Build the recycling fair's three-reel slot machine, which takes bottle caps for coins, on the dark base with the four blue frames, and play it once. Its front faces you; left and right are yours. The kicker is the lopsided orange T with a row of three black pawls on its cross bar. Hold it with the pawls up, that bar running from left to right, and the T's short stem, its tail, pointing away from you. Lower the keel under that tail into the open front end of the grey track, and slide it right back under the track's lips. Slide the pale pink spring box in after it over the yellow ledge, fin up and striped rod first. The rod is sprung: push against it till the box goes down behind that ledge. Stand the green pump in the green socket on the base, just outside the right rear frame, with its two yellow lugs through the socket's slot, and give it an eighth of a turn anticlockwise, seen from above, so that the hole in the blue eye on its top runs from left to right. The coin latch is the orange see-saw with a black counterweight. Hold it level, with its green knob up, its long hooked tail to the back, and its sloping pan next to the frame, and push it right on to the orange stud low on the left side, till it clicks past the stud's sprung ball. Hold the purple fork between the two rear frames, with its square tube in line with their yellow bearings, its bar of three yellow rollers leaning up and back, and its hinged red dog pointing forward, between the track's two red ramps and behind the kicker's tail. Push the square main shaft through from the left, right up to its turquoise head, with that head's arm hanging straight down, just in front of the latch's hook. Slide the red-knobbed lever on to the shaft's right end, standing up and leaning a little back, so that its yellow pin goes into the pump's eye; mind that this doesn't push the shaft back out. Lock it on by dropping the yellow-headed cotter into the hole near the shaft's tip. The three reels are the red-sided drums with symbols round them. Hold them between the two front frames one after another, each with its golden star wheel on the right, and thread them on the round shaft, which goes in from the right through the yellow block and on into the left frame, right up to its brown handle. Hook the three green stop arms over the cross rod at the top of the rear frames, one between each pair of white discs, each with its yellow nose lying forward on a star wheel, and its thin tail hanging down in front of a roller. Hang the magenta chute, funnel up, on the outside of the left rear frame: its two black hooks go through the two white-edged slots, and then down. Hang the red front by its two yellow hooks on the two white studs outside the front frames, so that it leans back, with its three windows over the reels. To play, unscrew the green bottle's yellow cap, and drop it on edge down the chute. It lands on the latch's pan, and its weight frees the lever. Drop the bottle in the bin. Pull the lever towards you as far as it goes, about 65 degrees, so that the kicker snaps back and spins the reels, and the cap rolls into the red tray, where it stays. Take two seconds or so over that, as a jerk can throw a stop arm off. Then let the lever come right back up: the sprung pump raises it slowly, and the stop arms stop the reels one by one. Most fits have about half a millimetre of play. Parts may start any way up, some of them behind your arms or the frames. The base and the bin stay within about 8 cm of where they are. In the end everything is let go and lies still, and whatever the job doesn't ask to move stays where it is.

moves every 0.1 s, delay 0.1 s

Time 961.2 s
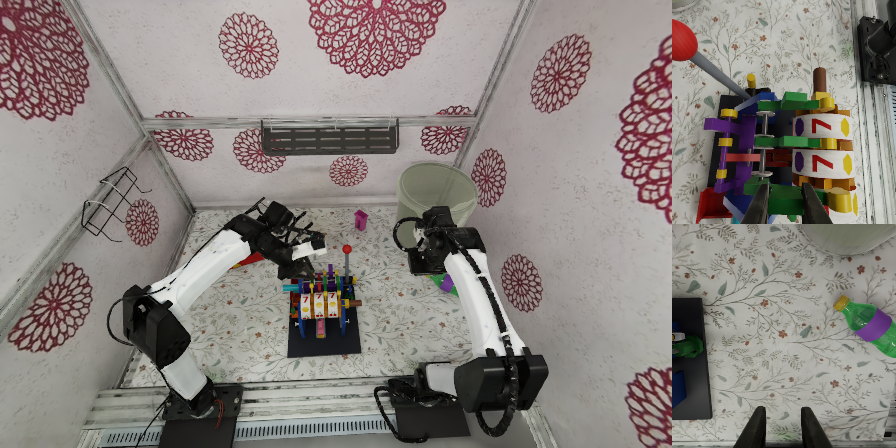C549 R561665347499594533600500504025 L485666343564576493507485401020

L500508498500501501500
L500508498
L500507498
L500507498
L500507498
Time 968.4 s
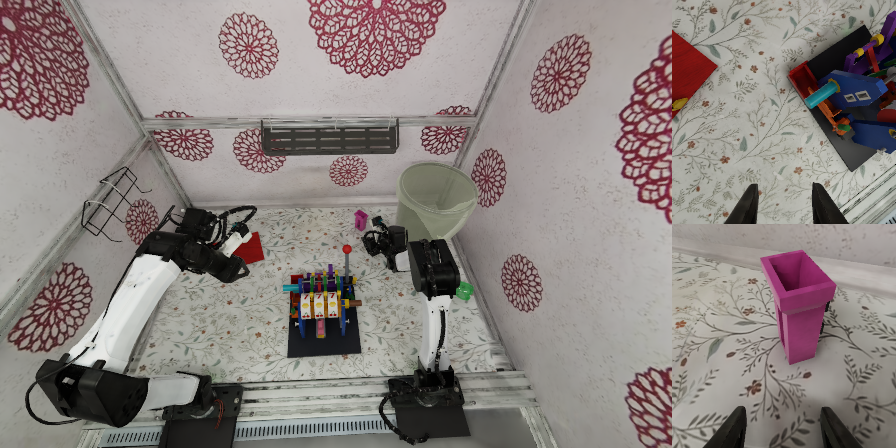C549 R535715416454542578587506548051 L435663345531589532586488450034

R500476518516494501500 L457510490493471508500
R494472512514494501500 L469510490494479506500
R494472512513496500500 L471509489494481506500
R495475511511496500500 L473509489494482505500
R496477510510497500500 L472509489494482505500
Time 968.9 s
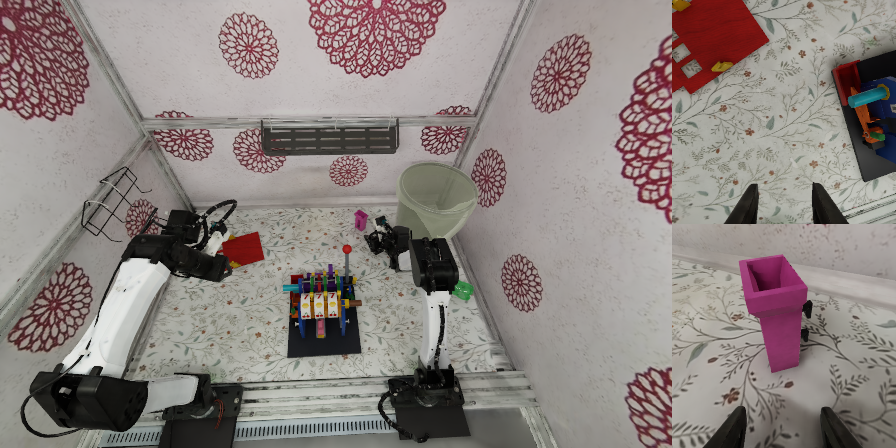C549 R537715420451536579586504551051 L421664344515593535597493477034

R497480509509498500500 L479508489495486504500
R498488505506499500500 L483507489496488504500
R499494502503499500500 L485507490496489504500
R500498501 L484507490496489504500
L485506490496490503500
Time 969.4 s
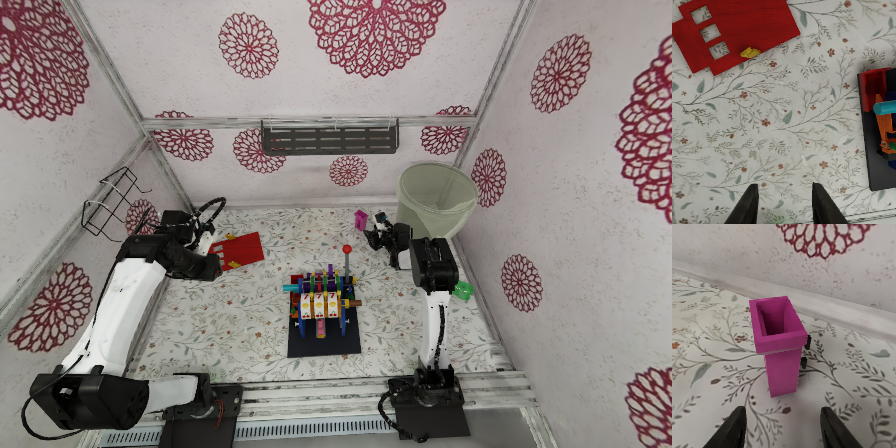C549 R536710422449529581584500554051 L416664344508593535599496490034

L486506490496490503500
R501502500 L486506490496490503500
R501502500 L486506490496491503500
R500502500 L489506490496492503500
R500502500 L492506491497494502500
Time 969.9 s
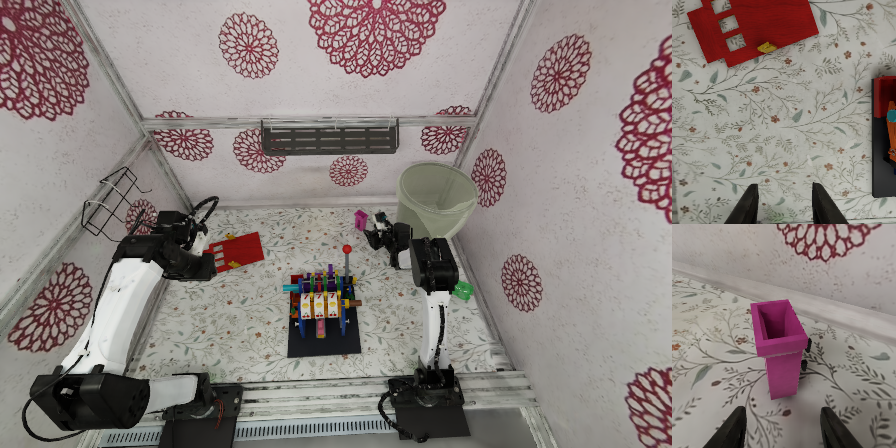C549 R536710422449529581584500554051 L412664344503594534600497499034

R500502499 L495505491497496502500
R501503499 L496505491497497502500
R501503499 L496505491497497502500
R501503499 L496505491497497501500
R500502499 L497505492497498501500
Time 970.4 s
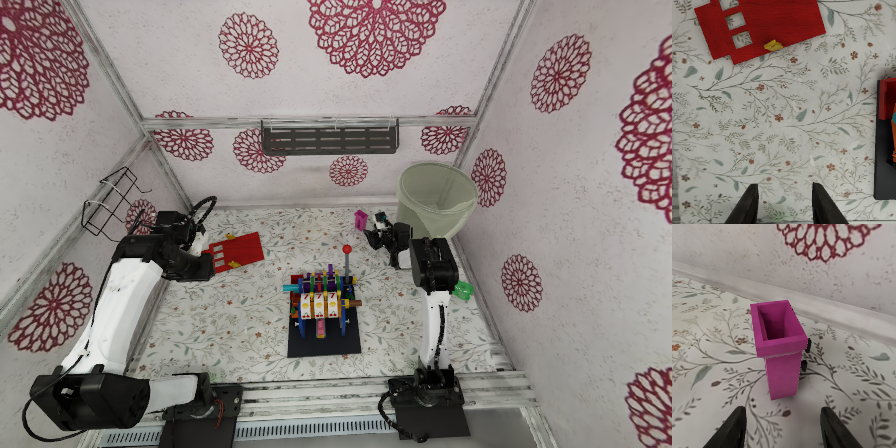C549 R536710422449529581584500554051 L411665343501594533600498501034

R500502499 L498504494
R500502499 L499502496
R500502499 L500501498
R500502499
R500502499
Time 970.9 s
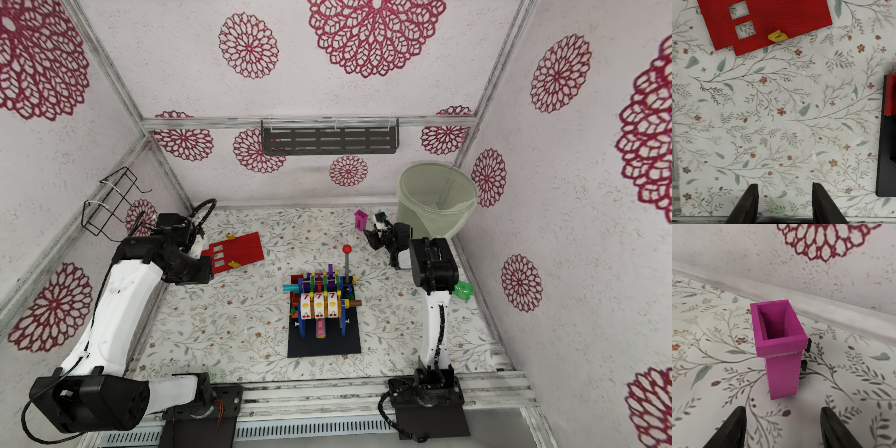C549 R536710422449529581584500554051 L410666341500595531600499503034

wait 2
R496504503
R492507507
R490510514
R488509517
R489507517500501500500
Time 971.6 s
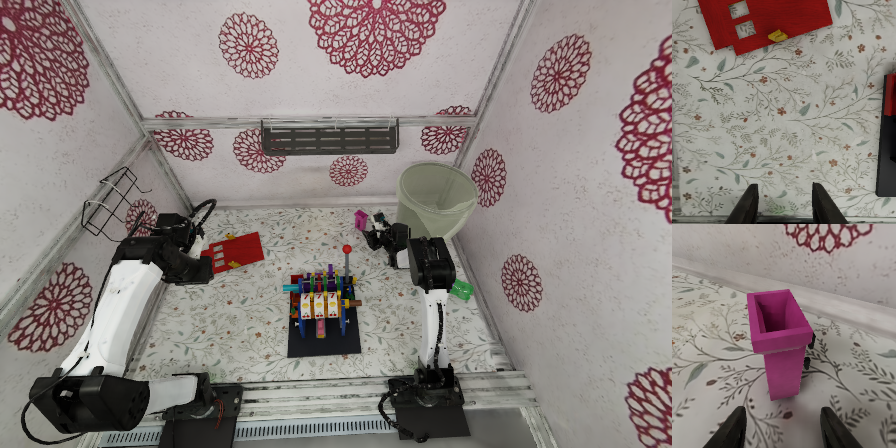C549 R535713424448530580584500554051 L410666341500595531600499503034

R493503512
R496502511
R497501510
R496502511
R495502510
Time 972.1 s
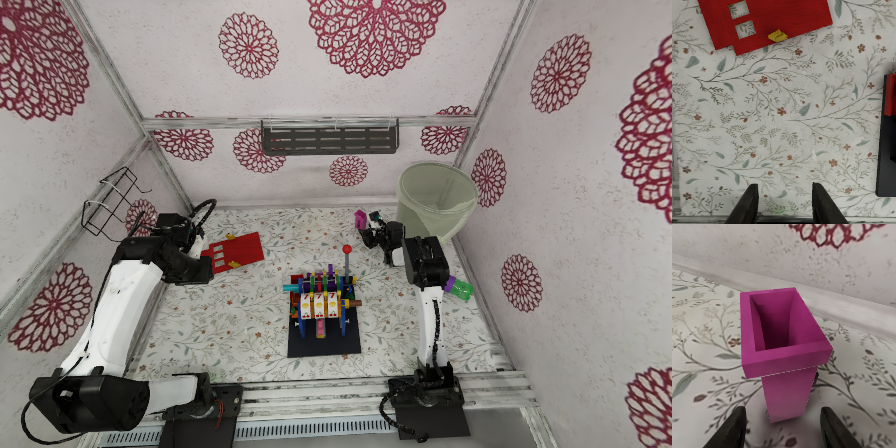C549 R532716428448530580584499555051 L410666341500595531600499503034

R495502510
R495502510
R496501509
R498500506
R499499504
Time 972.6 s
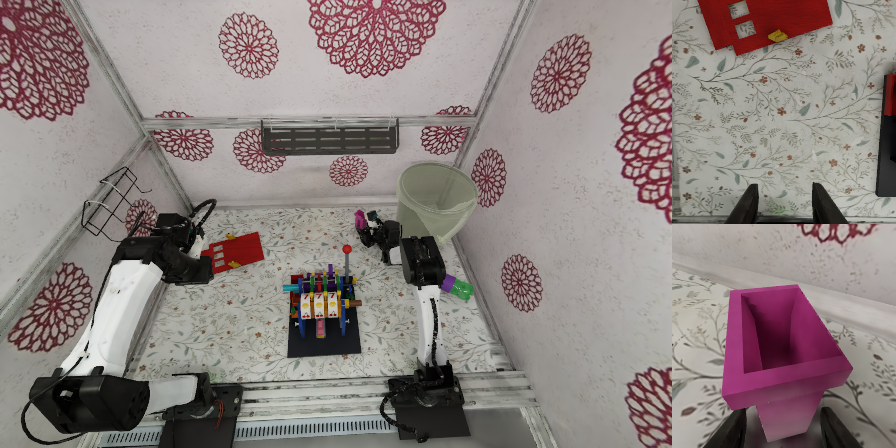C549 R530718431448530580584499555051 L410666341500595531600499503034

R500497504
R499497504
R499497504
R499497503
R499498501
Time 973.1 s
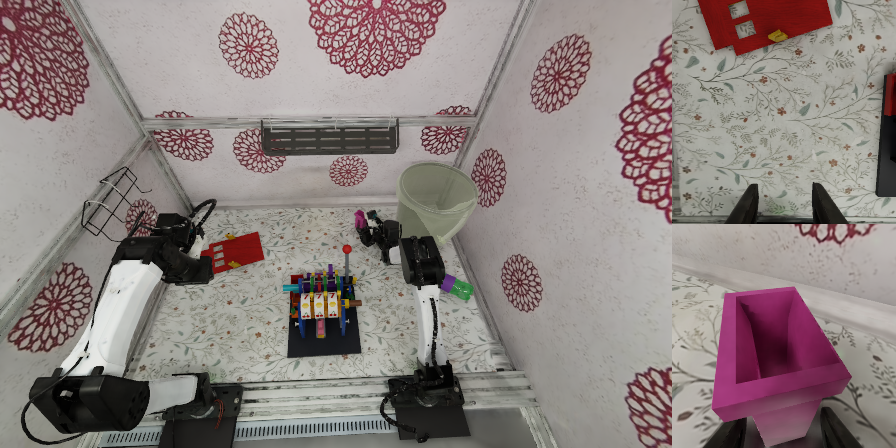C549 R530717432449530580584500554051 L410666341500595531600499503034

hold
hold
R500499500500500500460
R500499500500499500460
R500500500500499500468
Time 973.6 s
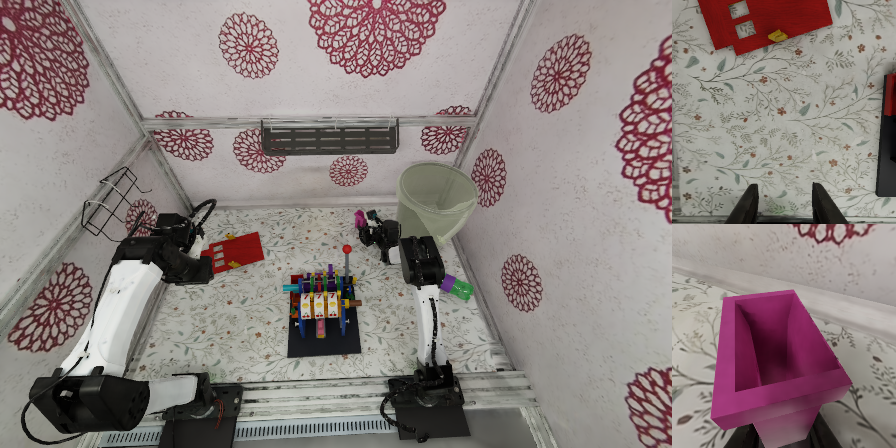C549 R530717432449530581585500553029 L410666341500595531600499503034

R500500500500499500472
R500500500500499500472
R500500500500499500472
R502497500
R503495500500500500490
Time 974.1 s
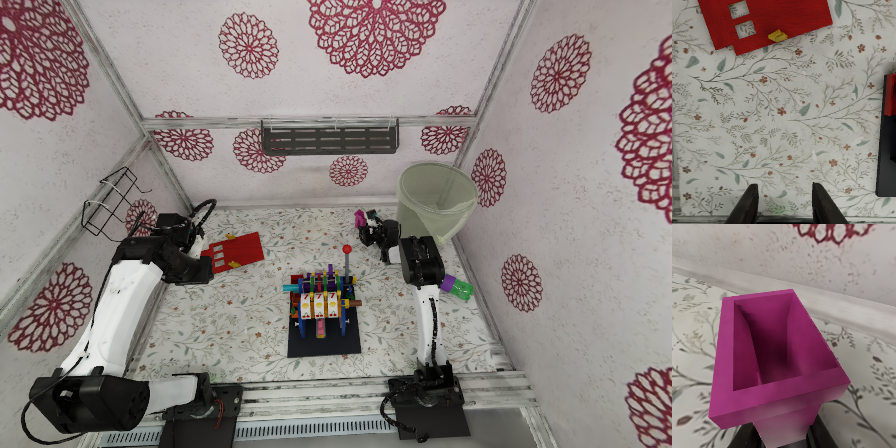C549 R530717432449530581585500553029 L410666341500595531600499503034

R502488500
R500482499
R500482499
R500483499
R500483499
R500483500
R500483500
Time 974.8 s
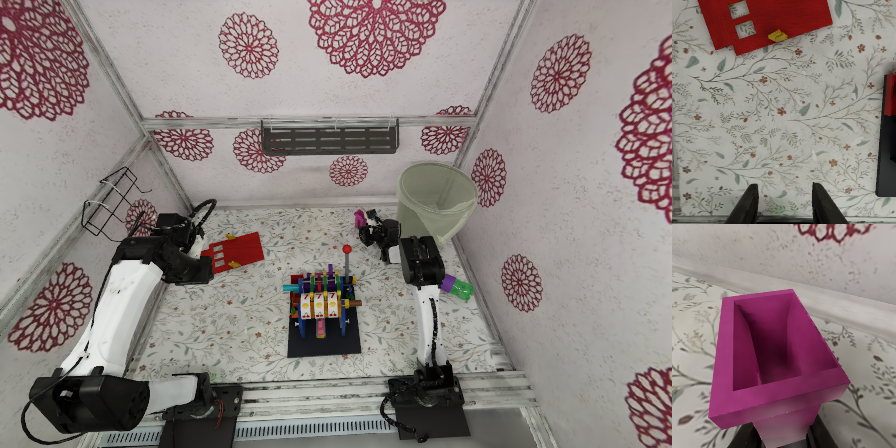C549 R530717432449531580585501553029 L410666341500595531600499503034

R500483500
R500483500
R500484501503499500490
R500488501504500500490
R500494500
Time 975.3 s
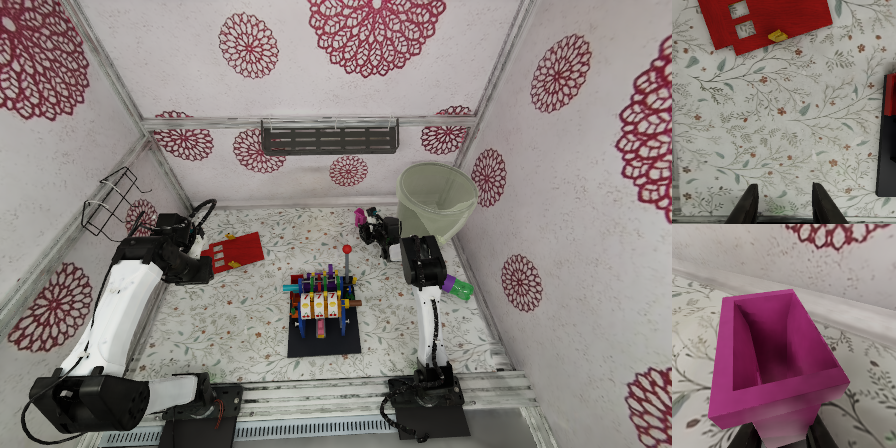C549 R530713432449532580584501554029 L410666341500595531600499503034

hold
hold
R501498500
R501498501
R501498501
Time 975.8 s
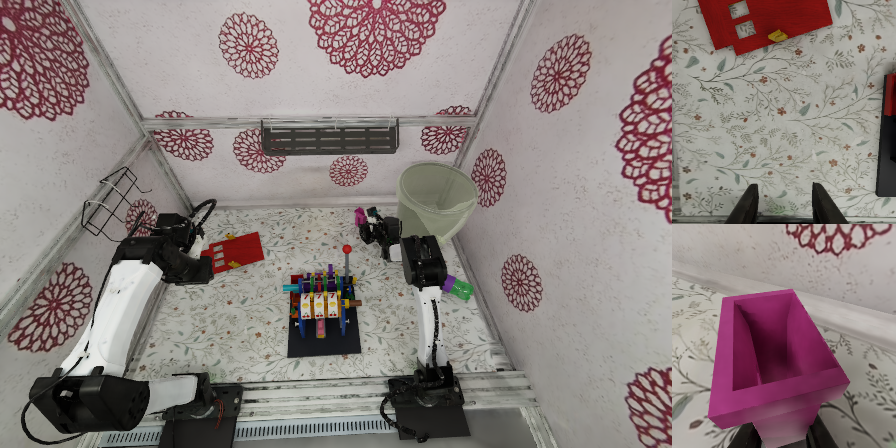C549 R530713432449531580584501554029 L410666341500595531600499503034

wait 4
R501502500
R500502500
R501502500
hold
hold
hold
R497501495
R494500490499499500490
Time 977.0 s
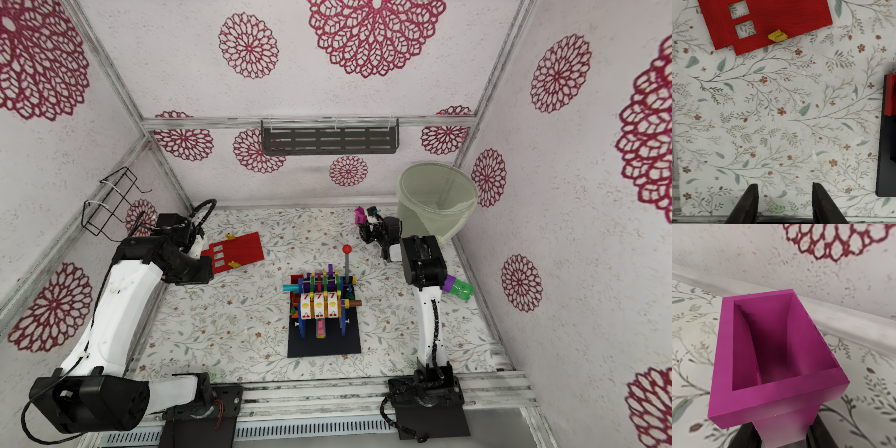C549 R530713432449530581584500554029 L410666341500595531600499503034

R490497481
R488489478
R483481472503500501490
R478478468504500501490
R480480472504500501490
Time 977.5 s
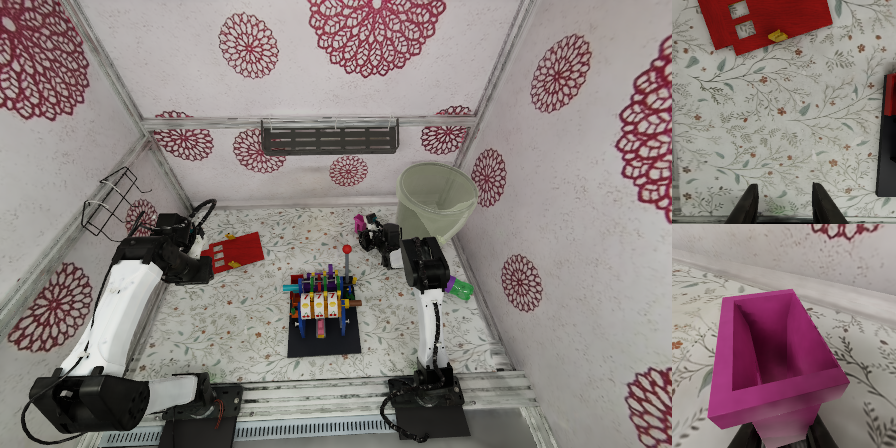C549 R528715422449534579584502554029 L410666341500595531600499503034

R481482472504500502490
R483483471503501502490
R485486470502501502490
R483485471502501502490
R483484472503501502490
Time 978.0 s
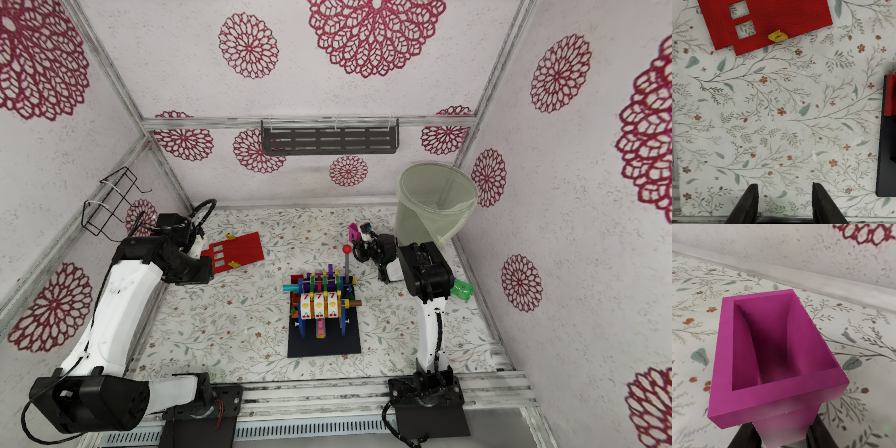C549 R521710406447533578583501555029 L410666341500595531600499503034

R487487478503502502490
R490489485502502502490
R493491492502502502490
R495492492502502502490
R495502494
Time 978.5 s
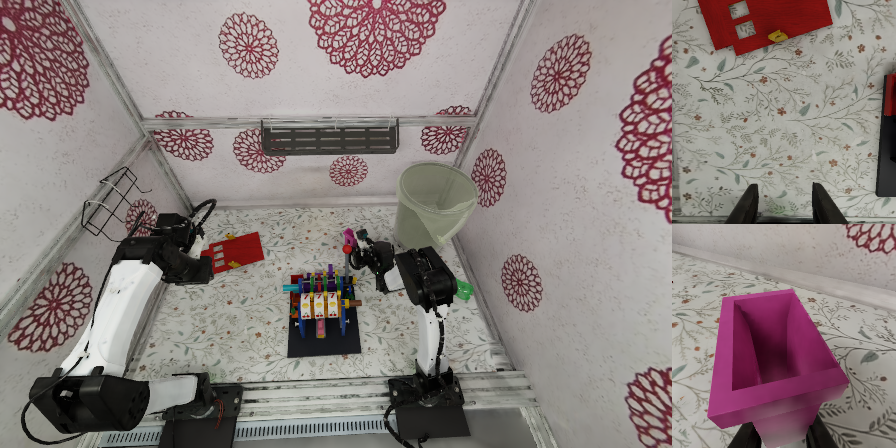C549 R518708398448532579583501555029 L410666341500595531600499503034

R496508497
R496513500
R497515500
R498522499
R498522498497500501490
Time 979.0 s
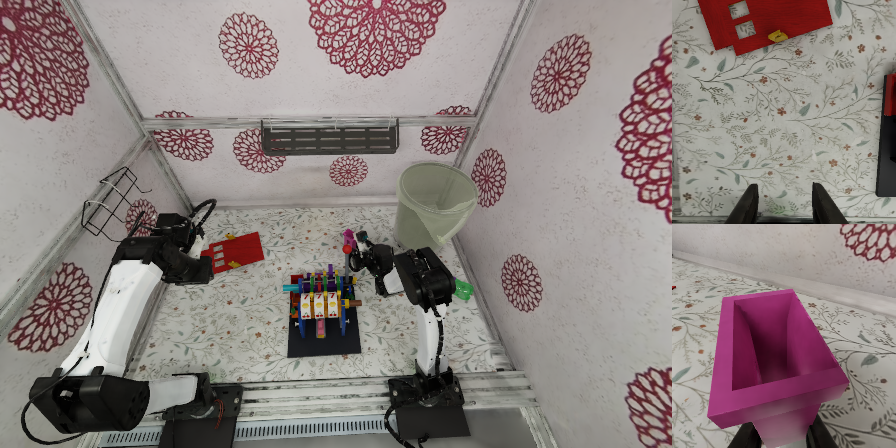C549 R517708398447528580584500555029 L410666341500595531600499503034

R497522498
R498523498497500501490
R498522499
R498522499
R498519499
